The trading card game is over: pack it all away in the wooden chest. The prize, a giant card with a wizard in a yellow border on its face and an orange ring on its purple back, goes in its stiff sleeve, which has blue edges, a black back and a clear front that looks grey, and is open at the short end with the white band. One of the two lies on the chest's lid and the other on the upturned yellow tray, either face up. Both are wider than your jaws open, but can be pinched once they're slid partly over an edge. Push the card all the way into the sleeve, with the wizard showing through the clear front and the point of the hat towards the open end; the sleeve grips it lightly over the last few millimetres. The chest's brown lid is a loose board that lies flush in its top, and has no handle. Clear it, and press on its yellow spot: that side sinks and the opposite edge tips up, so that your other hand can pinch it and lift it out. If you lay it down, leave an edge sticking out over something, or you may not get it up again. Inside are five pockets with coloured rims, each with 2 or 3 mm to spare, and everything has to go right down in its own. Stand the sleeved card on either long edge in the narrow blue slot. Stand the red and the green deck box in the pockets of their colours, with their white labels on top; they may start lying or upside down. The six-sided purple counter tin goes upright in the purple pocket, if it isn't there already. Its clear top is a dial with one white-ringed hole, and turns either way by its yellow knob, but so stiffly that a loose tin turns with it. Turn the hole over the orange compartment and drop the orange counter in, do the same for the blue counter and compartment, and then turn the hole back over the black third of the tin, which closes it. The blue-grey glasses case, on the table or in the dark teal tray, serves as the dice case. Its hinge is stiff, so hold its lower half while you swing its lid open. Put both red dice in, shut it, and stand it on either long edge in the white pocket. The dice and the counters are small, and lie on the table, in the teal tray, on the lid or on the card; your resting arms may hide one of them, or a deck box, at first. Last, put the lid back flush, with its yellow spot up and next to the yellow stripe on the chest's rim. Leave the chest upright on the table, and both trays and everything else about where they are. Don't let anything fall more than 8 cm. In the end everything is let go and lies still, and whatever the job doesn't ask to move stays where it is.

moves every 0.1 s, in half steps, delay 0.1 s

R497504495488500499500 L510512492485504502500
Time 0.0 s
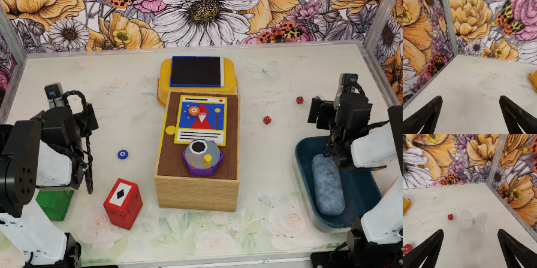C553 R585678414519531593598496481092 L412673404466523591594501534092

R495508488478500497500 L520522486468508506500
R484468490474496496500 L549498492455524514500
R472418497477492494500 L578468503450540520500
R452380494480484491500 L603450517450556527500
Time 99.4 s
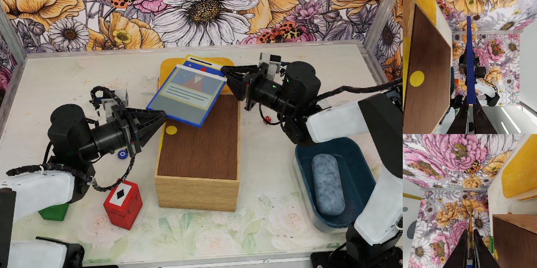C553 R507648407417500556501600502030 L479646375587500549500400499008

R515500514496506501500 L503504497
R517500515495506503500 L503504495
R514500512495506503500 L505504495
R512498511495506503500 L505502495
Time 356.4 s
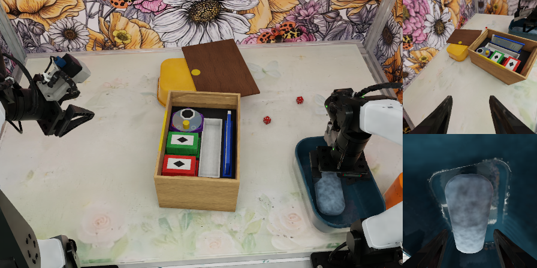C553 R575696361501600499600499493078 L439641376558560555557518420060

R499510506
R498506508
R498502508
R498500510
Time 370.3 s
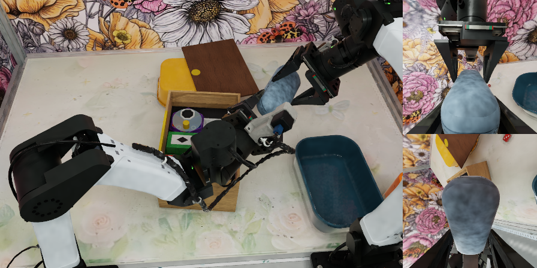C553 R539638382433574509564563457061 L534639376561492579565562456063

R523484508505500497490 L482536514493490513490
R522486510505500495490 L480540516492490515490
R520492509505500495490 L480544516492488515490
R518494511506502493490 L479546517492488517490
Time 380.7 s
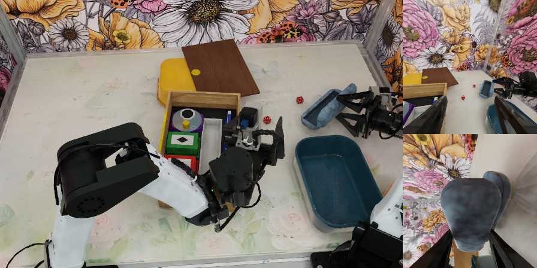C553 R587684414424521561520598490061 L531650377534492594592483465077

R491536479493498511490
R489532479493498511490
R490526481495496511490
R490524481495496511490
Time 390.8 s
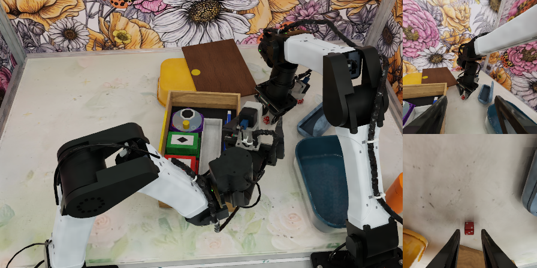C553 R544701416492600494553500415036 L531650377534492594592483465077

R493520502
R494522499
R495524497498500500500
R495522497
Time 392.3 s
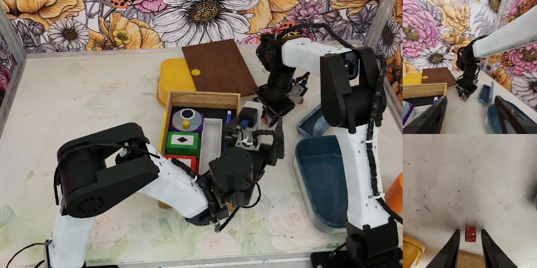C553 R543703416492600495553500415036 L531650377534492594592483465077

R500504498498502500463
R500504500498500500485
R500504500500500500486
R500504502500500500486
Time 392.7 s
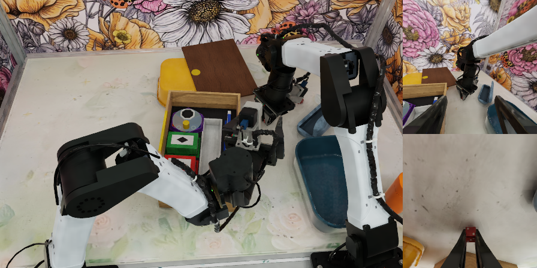C553 R543703415492599494553499415015 L531650377534492594592483465077

R500504502
R500504500
R500504502
R500504502
R500504502
R500504502
R500504502
R500504502
R503496497498494500490
R508488494497486497490
R518476492499464496490
R531464493500442494490
R545458501501420494490
R554452507506406493490
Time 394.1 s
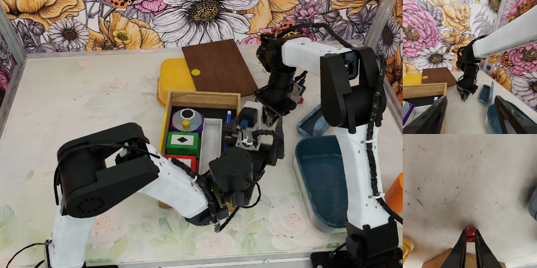C553 R545702413494599490570497429015 L531650377534492594592483465077

R564454508504400493490
R571454505502400490490
R569450505502398492490
R567448504501398494490
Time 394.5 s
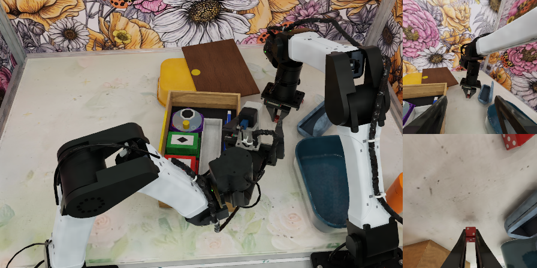C553 R551699414499599489592497462015 L531650377534492594592483465077

R565448502500400494490
R564444501499402496490
R561444503499408496490
R557444502499414498490
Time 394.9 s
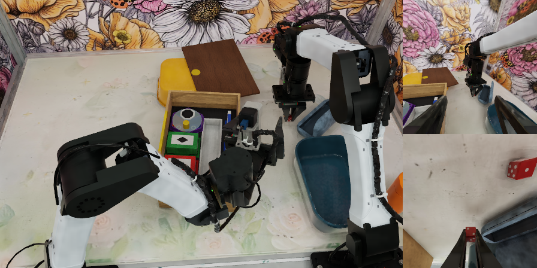C553 R560697413506599486599496513015 L531650377534492594592483465077

R553444503500424498490
R549444502500430498490
R545444503500438498490
R540446504500444498490
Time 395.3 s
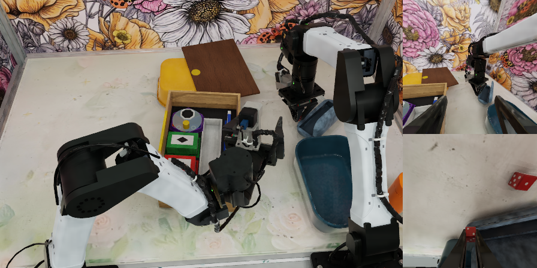C553 R566696412510598485589498545015 L531650377534492594592483465077

R538448503502452499490
R536452505502458499490
R534458504504464499490
R531462501502468499490
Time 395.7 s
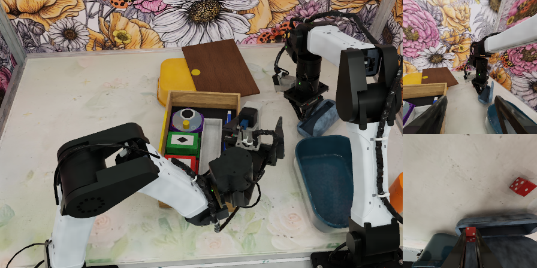C553 R569696413512598485579500561015 L531650377534492594592483465077

R527466499502476499490
R524472496502484499490
R522472495504492499490
R519468499505496497490
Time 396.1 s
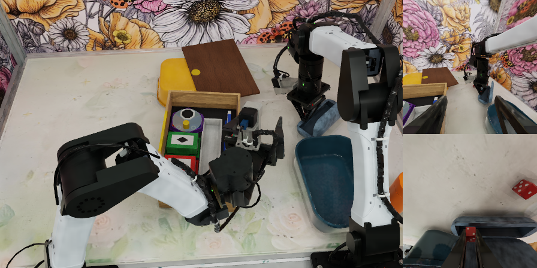C553 R570696412513598484573502569015 L531650377534492594592483465077

R516464504507496498490
R515462506509498498490
R515462506509498498490
R515462506509498498490
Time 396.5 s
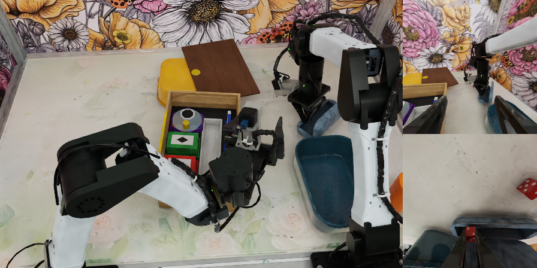C553 R571696412513598484572502569015 L531650377534492594592483465077

R514466503507498498490
R510478500
R505492497
R501500494
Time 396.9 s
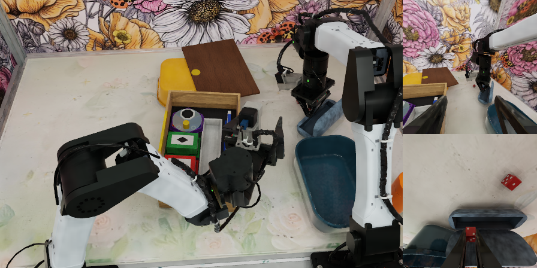C553 R573692413514598488571498570015 L531650377534492594592483465077

hold
hold
hold
hold
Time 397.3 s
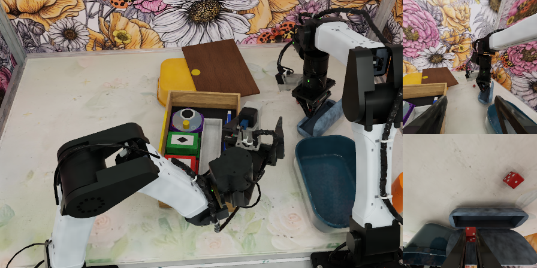C553 R573692412514598487571499570015 L531650377534492594592483465077

hold
R499506504
R499510506504500501490
R500520506
R502530507
R504538501
R504538501
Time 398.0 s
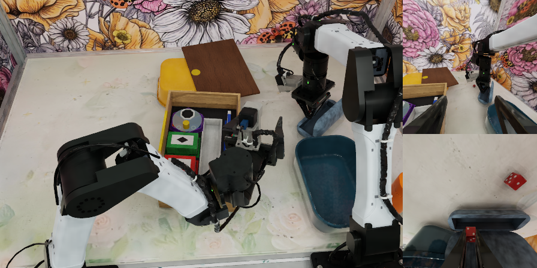C553 R573694412514598488571499570015 L531650377534492594592483465077

R504534501
R503528503
R504526501
R504526499502502500490
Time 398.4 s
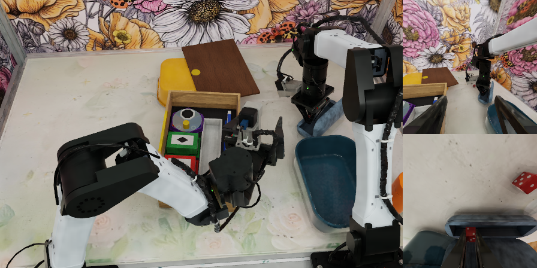C553 R573698411514598488571499570015 L531650377534492594592483465077

R504522499
R502518499
R503518495500502500490
R503514497
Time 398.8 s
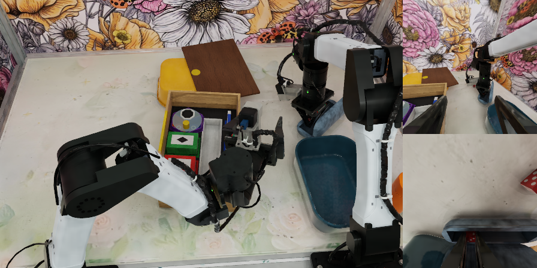C553 R574700411514598487571499570015 L531650377534492594592483465077

R502508500
R502508500
R502508499
R502508499
R502508499
R500506500
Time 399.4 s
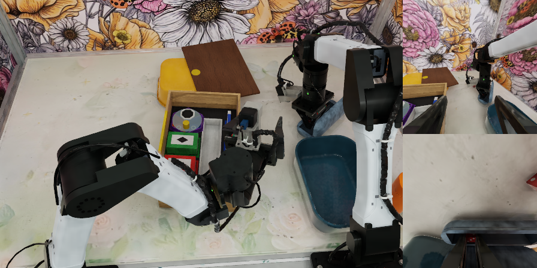C553 R574701410514598487572499570015 L531650377534492594592483465077

hold
hold
hold
R500498500500500500514
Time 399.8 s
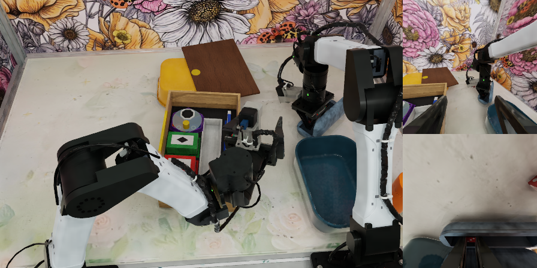C553 R574702410514598487572499570015 L531650377534492594592483465077

R500498500500500500510
R500498500500500500509
hold
hold
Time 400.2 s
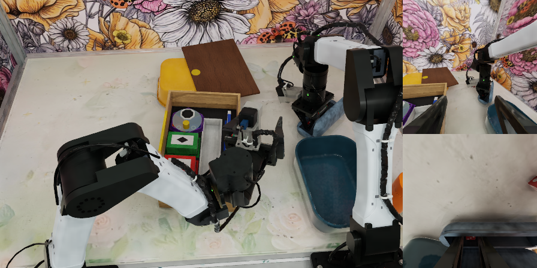C553 R574702410514598487572499570025 L531650377534492594592483465077

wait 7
R498488493496500501500
R497476489492502500500
R493454496494506500500
R485438509498510501500
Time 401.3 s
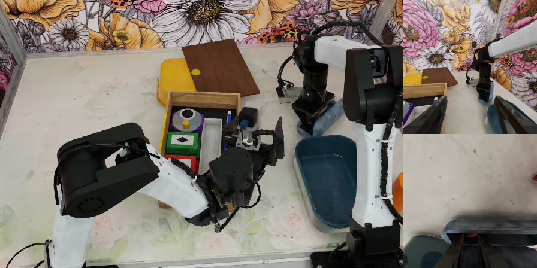C553 R574700410514598486572500569025 L531650377534492594592483465077

R481440534507524504500
R477452550511536507500
R479474561512546509500
R480500565509550513500
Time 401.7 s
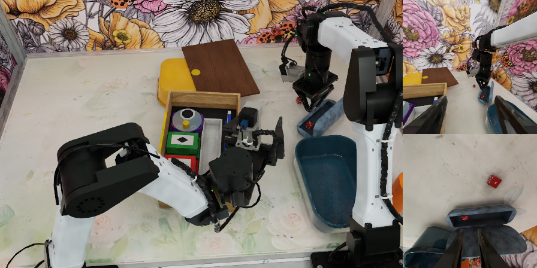C553 R572686420511599496581493558025 L531650377534492594592483465077

R487526554505548514500
R490532549503546513500
R492530531500532510500
R489526534501528511511
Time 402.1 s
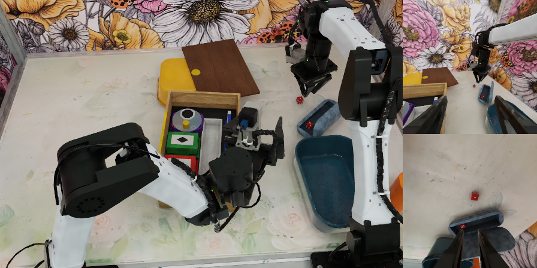C553 R572685428507600501592494539025 L531650377534492594592483465077

R490530533500526510511
R490532531500522508506
R492540525498518508500
R491542518496516507500
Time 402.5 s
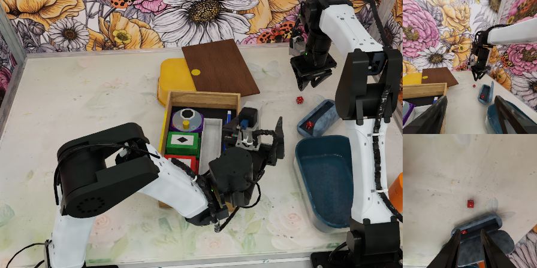C553 R571685432505600503596495529035 L531650377534492594592483465077

R493542521496514507500
R492542523496512507500
R495544519496508507500
R494546515495506505500
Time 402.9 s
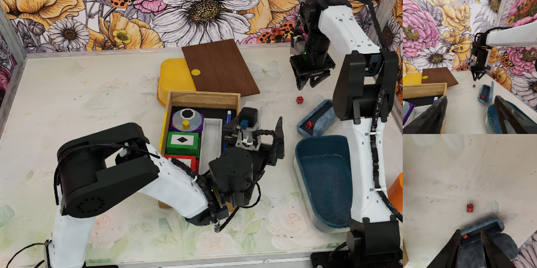C553 R571687435503600503597496524035 L531650377534492594592483465077

R495544511495504505500
R493540511497502505500
R494536509497502505500
R494532509
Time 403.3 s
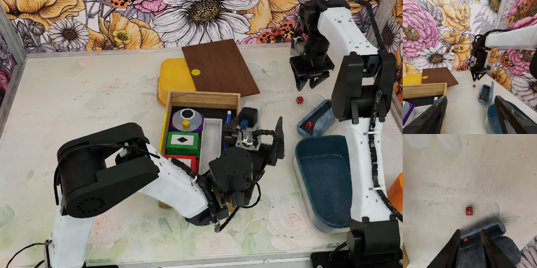C553 R572689435503600502597496523035 L531650377534492594592483465077

R494532507
R494532507
R492532508
R494528507
R496518507
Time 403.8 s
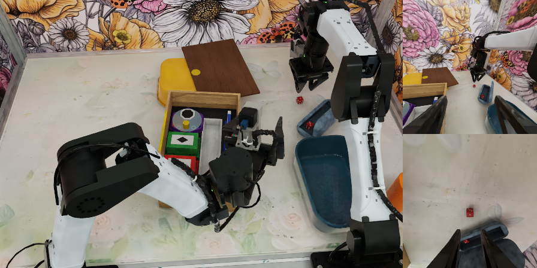C553 R571692435502600500598498522035 L531650377534492594592483465077

R496504507
R498496508
R499496504
hold
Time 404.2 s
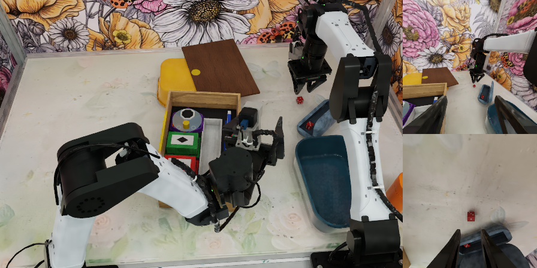C553 R571693436501600500598499522035 L531650377534492594592483465077

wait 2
R501504504502500499500
R500510510504498499500
R502524509
R503538503
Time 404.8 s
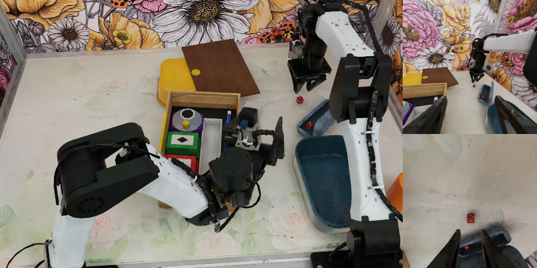C553 R571694437501600503598499522035 L531650377534492594592483465077

R503534497
R503528497
R502520499
R503520495
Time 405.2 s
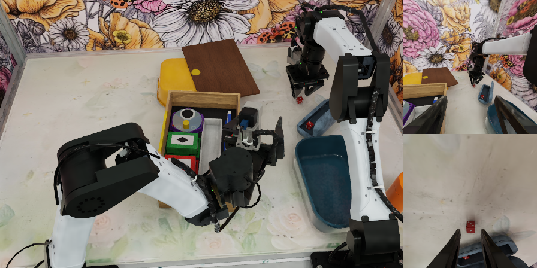C553 R571699437501600501598499522035 L531650377534492594592483465077

R503510497
R502504499
R502500499504498499500
hold
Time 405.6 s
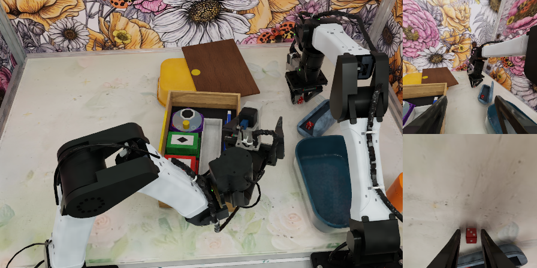C553 R571703436501600501598499522035 L531650377534492594592483465077

R503502497500498498500
R504506493
R504506493
R504506493
R504504493
